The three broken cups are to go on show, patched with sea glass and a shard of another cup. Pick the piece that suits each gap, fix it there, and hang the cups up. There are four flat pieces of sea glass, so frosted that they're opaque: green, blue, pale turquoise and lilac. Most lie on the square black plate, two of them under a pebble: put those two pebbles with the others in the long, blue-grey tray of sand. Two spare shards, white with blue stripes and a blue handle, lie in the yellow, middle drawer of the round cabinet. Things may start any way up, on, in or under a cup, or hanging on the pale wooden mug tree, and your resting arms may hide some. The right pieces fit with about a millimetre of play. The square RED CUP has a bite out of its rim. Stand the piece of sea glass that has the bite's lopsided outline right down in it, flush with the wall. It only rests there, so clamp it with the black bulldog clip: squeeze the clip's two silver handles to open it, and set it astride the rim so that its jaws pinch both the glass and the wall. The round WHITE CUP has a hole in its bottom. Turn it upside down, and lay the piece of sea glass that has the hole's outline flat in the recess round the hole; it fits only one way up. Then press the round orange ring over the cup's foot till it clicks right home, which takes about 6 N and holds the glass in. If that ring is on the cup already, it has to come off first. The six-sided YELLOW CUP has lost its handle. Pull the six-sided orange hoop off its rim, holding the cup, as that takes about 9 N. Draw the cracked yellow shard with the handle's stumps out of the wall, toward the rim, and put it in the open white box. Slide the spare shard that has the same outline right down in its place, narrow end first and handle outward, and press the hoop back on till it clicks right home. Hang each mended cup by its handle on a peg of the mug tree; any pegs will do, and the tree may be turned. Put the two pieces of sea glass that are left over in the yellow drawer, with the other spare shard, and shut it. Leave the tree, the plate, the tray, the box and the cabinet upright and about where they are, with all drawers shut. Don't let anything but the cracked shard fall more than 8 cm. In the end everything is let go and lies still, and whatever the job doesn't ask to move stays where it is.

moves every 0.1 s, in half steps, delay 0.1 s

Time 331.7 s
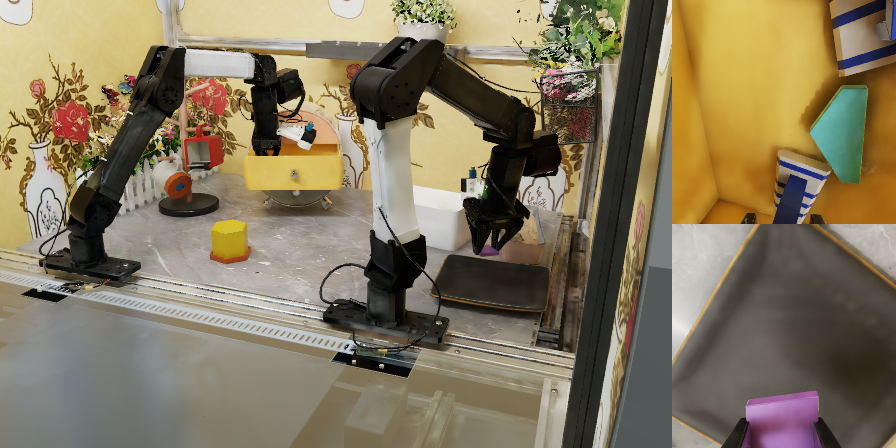C520 R568614520491597523596502529035 L458602627503596527500527404027

L496506501
L496506501
L496506501500500500479
L496502501500500500479
L497498503501500499491
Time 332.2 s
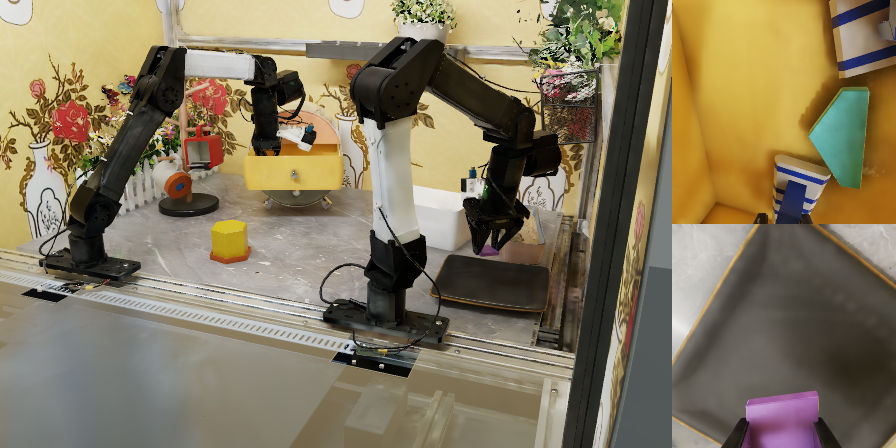C520 R568614520491597523596502529035 L458603628502596528500528404011

hold
hold
L497500497
L497500497
L497500497
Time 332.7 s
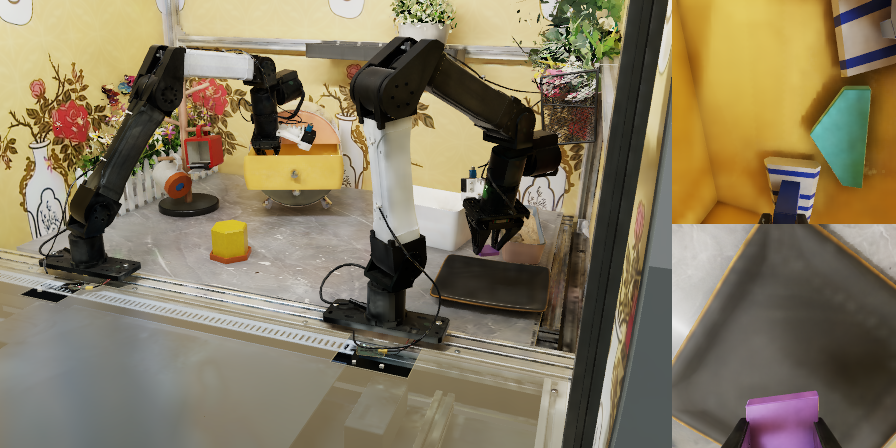C520 R568614520491597523596502529035 L458603628503596528500528404011

L501474487
L507448479
L516408462497508503490
L528376452496514501490
L535384422494528503490
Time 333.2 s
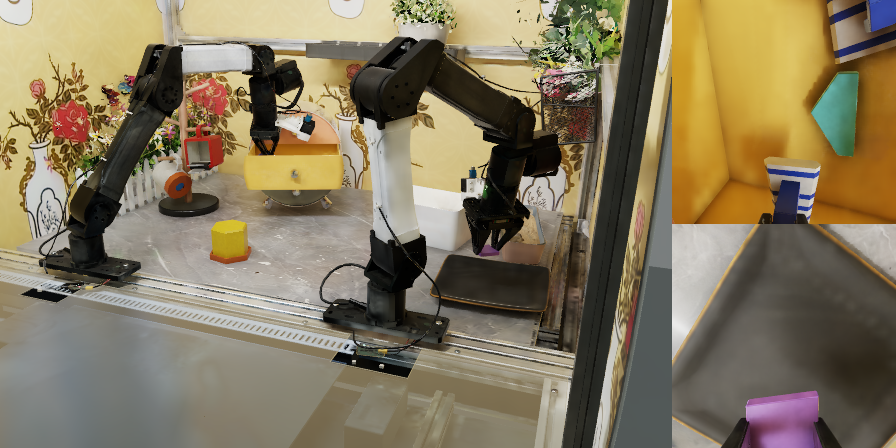C520 R568614520491597523596502529035 L460590627506595530500530405011

L517442424489524508490
L494496435484516516490
L489516463486508514490
L494512483492504508490
L501510490496504504490
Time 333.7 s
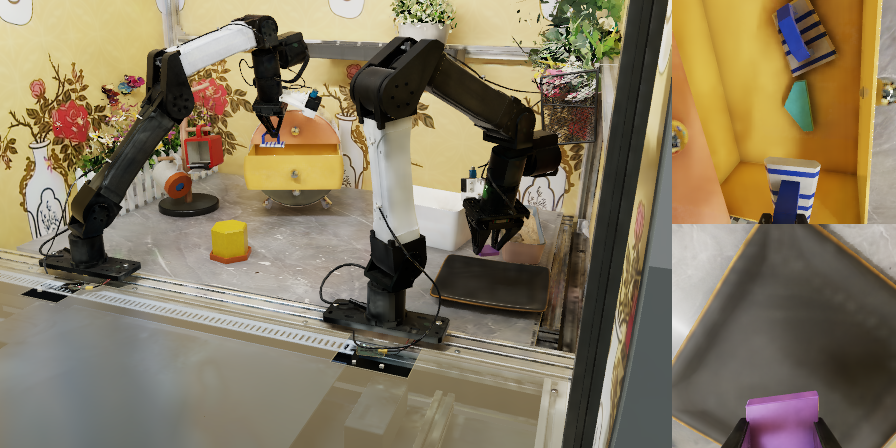C520 R568614520491597523596502529035 L462582618505596527489527404011

L504506493
L503504494
L503504497
hold
hold
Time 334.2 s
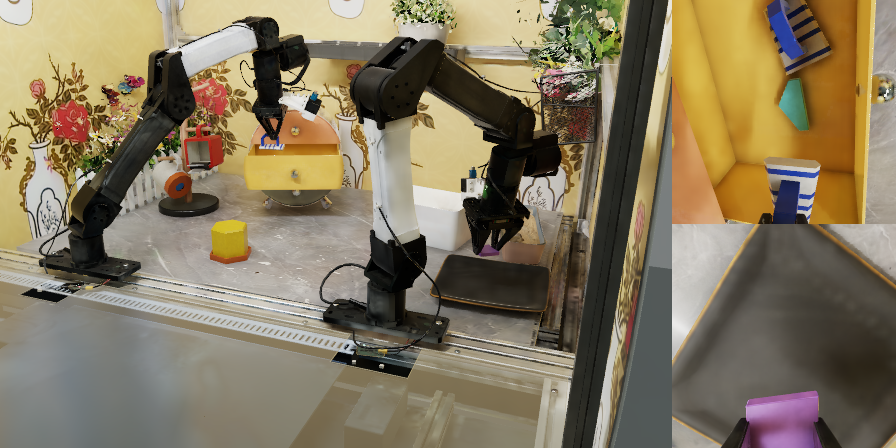C520 R568614520491597523596502529035 L462583618505597526488526404011

hold
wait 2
L514478480503514494490
L527460462506528489490
L528460463506528489490
L541442456513536482490
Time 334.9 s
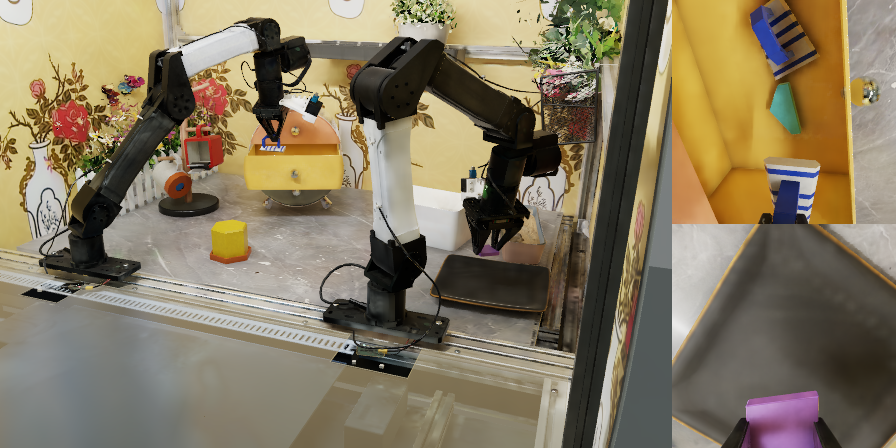C520 R568614520491597523596502529035 L464583614506597523479524405011

L552430456518540473490
R500500500500500500490 L561440445518546473490
L573448438520550472490
R500500500500500500504 L564460456516538476490
L562484460511534480490
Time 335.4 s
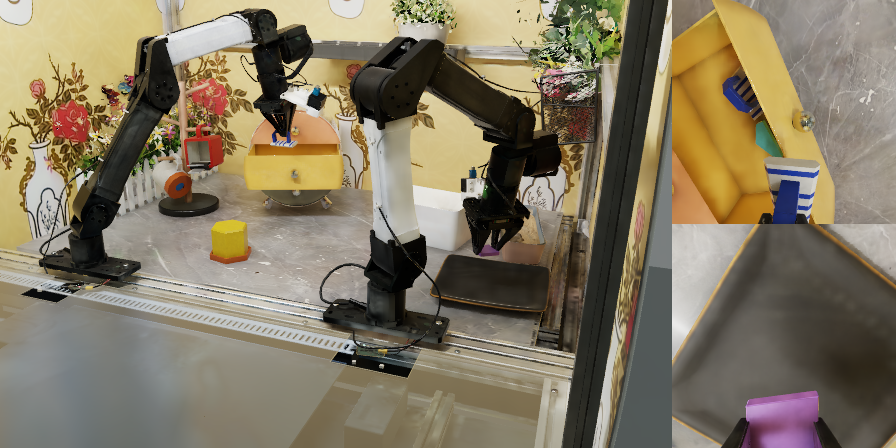C520 R568614520491597523596502529035 L472577601520595524457530415011

L559504460510530484490
L558516448507532487490
L551500458507526484490
L549500459507522484490
L544508462506518486490
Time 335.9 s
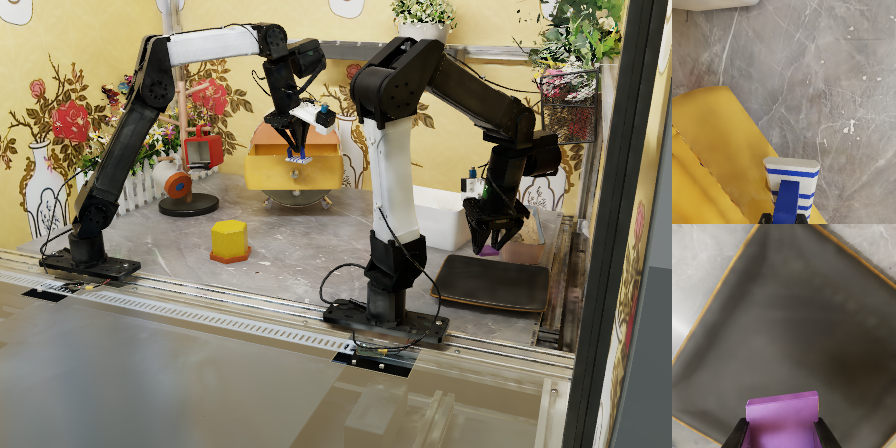C520 R568614520491597523596502529035 L479585592523596519442529424011

L541524453503518492490
L538518459503516492490
L535522459501516493490
L530536459500514494490
L528552452499514499490
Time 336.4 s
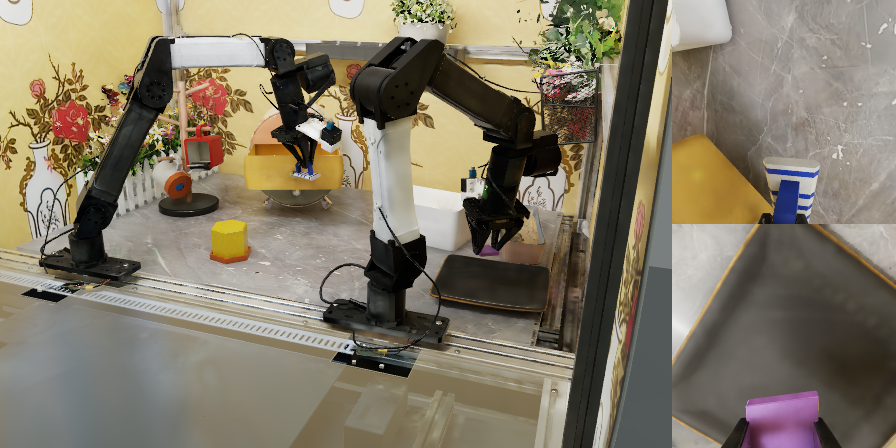C520 R568614520491597523596502529035 L483593584521597515434526429011

L525540460499512499490
L527540459500510497490
L523554460497510500490
L517574452497512506490
L517562460497510503490
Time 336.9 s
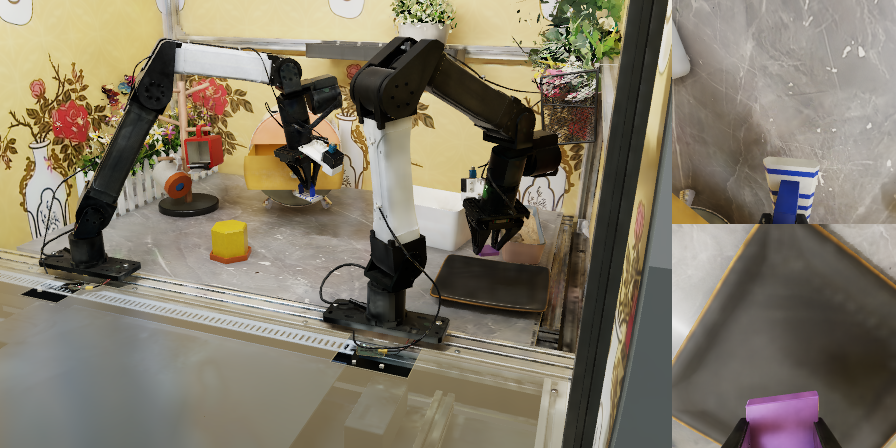C520 R568614520491597523596502529035 L484603574516598511427519434011

L514564460497508503490
L511566463497508503490
L508578458497508506490
L510564465497506503490
L510568473499504501490
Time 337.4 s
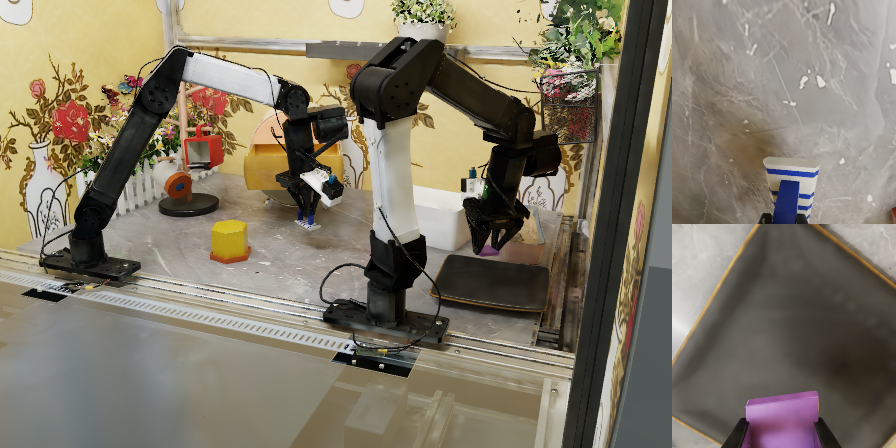C520 R568614520491597523596502529035 L484617566509599508421512440011

L511568483
L510566490
L511560492
L516536496501498493490
L517518497500498492490
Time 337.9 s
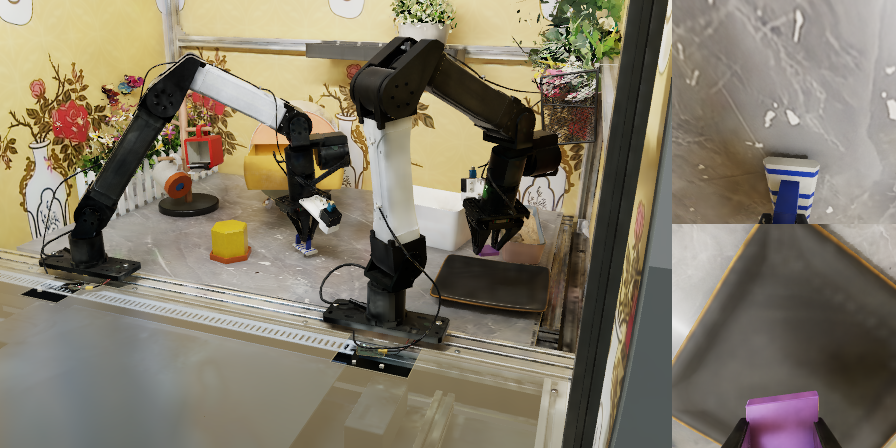C520 R568614520491597523596502529035 L483627564507599507420510440011

L514510497500498492514
L508508497500498494514
L506508497499498496512
L504508496
L504508496
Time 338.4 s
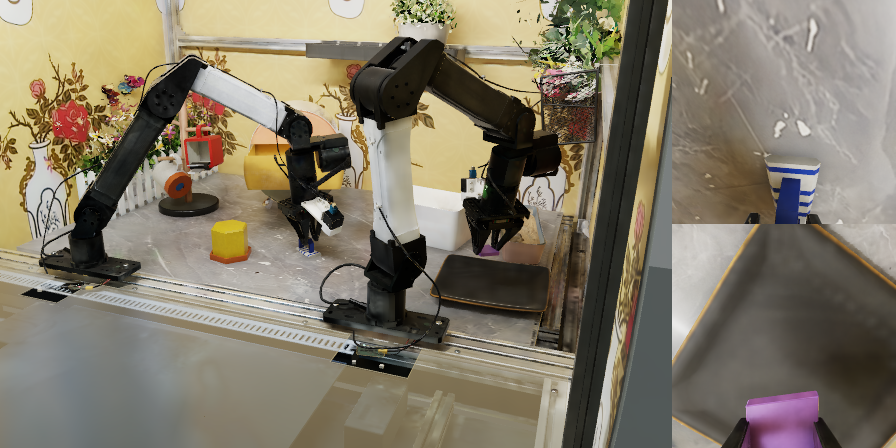C520 R568614520491597523596502529035 L484627564509599507421512440023

L503504497
R472492509503492508500 L503502497
R442484516506482514490
R424478520510478518504
R410474520511474523500 L497480497501502499500
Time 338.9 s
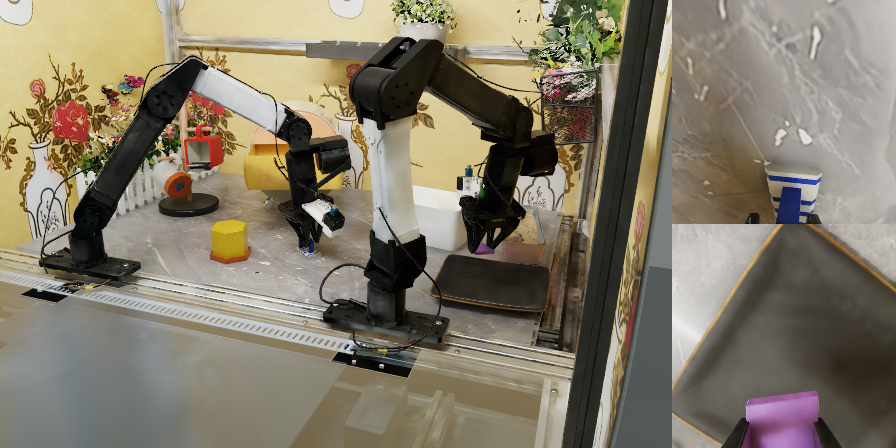C520 R563613522486596525594505534035 L485628564510599507421513440023

R402474518511472525500 L493460496
R402476518510472527500 L492446494501504496500
R401476517510472527500 L487424490501512487500
R401474517510474527500 L486406486503518480500
R402474516511474525500 L483404483503524475500
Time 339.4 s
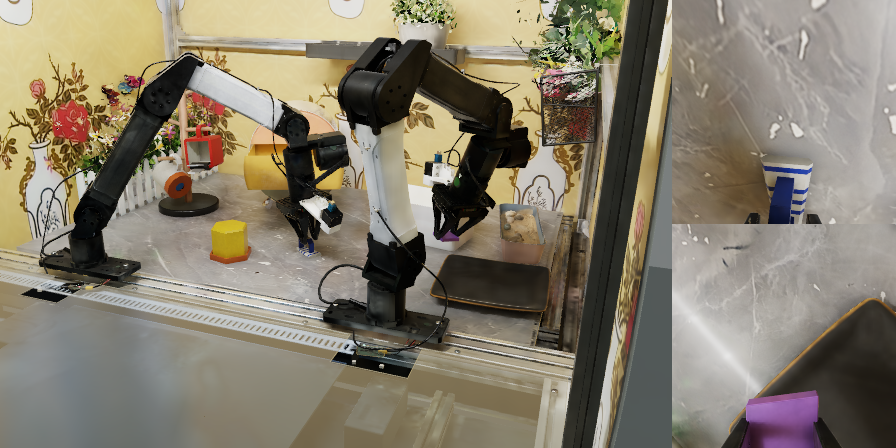C520 R546608527470591528585513550035 L483623562513599507420514442023

R402472516510474527500 L489412483503528472500
R402472516511474528500 L491428483503530472500
R405472516510476527500 L496438484503530472500
R405470516511476528500 L499438484504532470500
R404468517511476528500 L499434484504532467500
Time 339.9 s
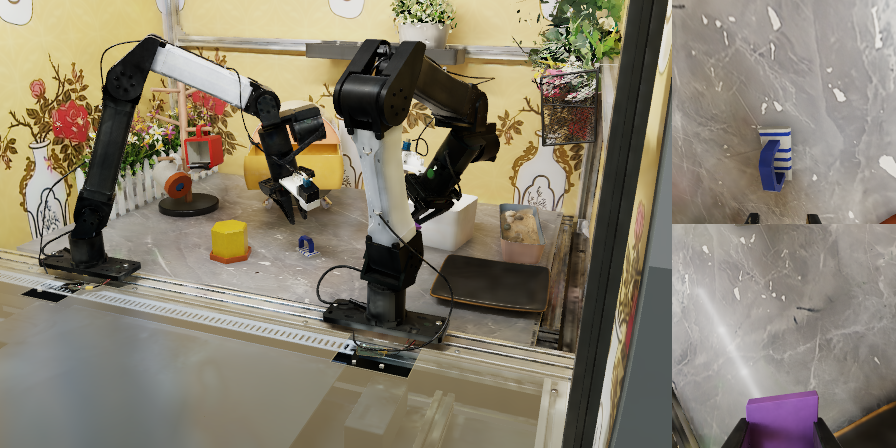C520 R529604532453584527572519567035 L478612558526596504415525454023

R407470517509478528500 L500432486504532467500
R407470517509480528500 L500430486504532467500
R407470517509480528500 L501430484504532465500
R414470518509482528490 L499434484504530467500
R414468524511480528504 L497434486504530467500
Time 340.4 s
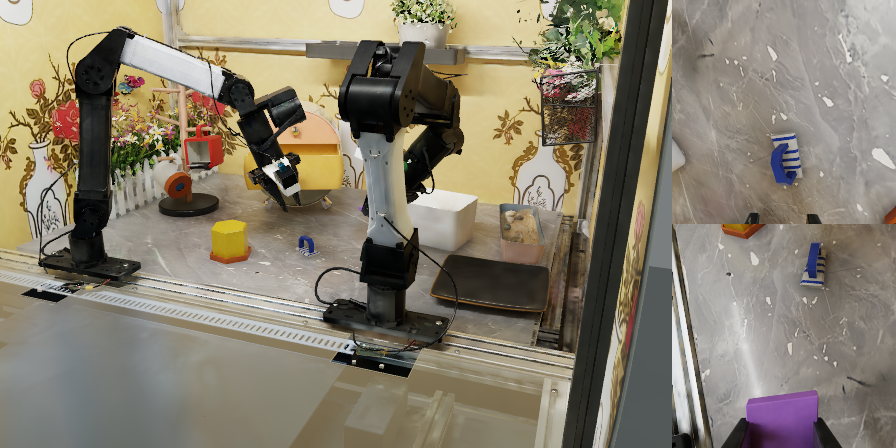C520 R511599535437575521556524580035 L475603554541591498413539469023

R414468527513480527500 L499432487504530465500
R415468528513480527500 L496434490504528467500
R417468530511482528500 L496432490503530466500
R422470533510482527500 L497432489504530467500
R428470533510484524500 L497440489504528467500
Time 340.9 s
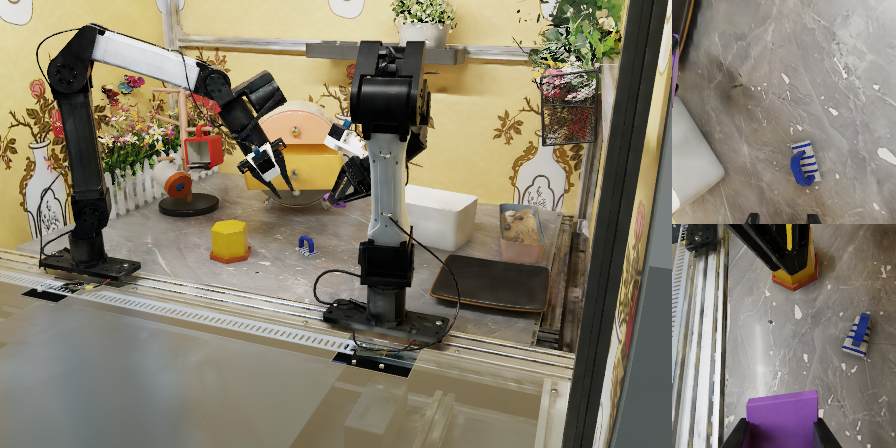C520 R495595539424564514538525589035 L473595551554584490416552483023

R445474530509488520500 L499448490504522473500
R455472528510490518500 L499452493504520476500
R462472530510492516500 L501454496503518477500
R465472527510492516500 L500456497504516479500
R469474525510494513500 L499458499504514479500
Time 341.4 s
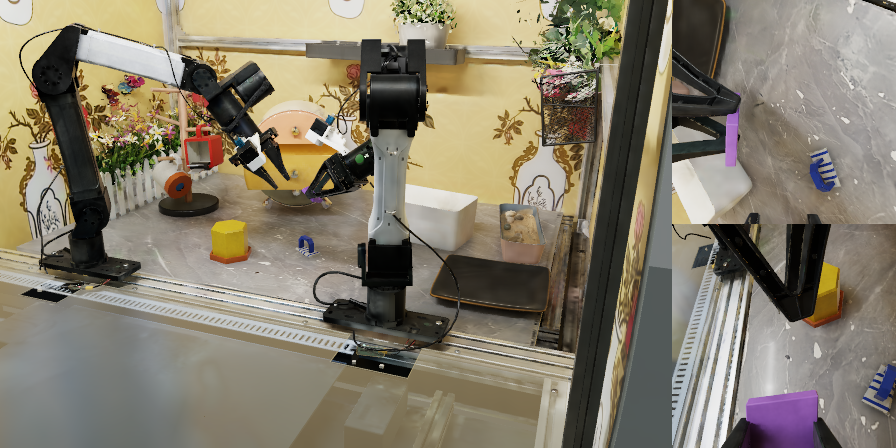C520 R485593541418556509528526593035 L472589548561578483421560493023

R475476523508494511500 L499462499504512482500
R476478521507494510500 L500464500504510482500
R477480520507494510500 L500464500503510483500
R477480520507494510500 L499466501503508483500
R479480518507494510500 L499466501503508483500
